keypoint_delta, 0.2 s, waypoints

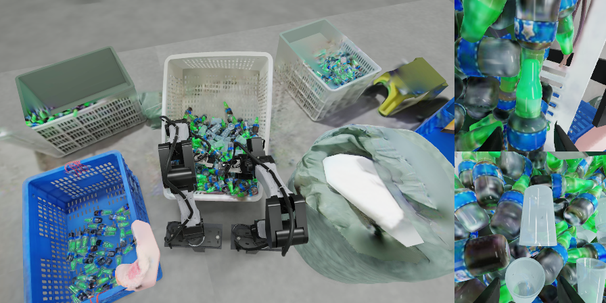R 51 912 443, -42 84 34, 0 -38 92, 49. L -140 938 420, 12 92 -37, 10 -38 -92, 45. Camera 1304, 2 87 50, 100 -2 0

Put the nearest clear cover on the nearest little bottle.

R502503502499498505502502497 L500498500500503505500499496
